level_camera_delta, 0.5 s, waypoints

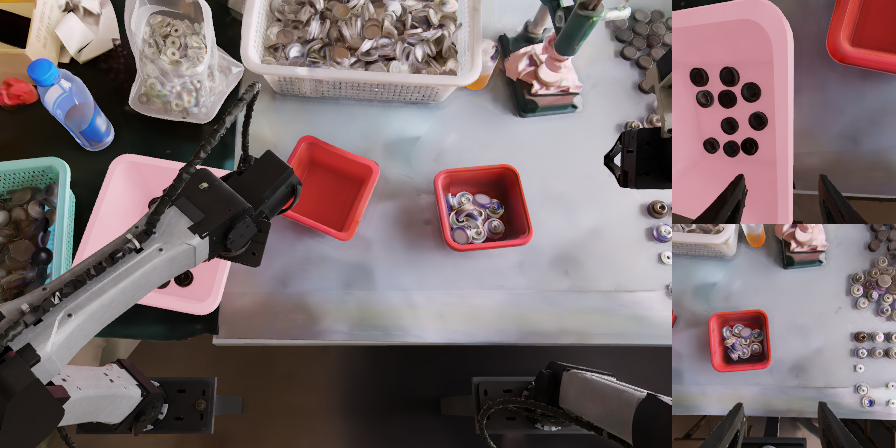R 358 555 281, -2 90 43, 100 1 2, 52. L -164 726 236, -20 95 23, 95 25 -19, 53. Camera 863, 0 94 34, 100 1 0

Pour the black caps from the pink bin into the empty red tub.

R501498498501502499501 L497512503499500500499
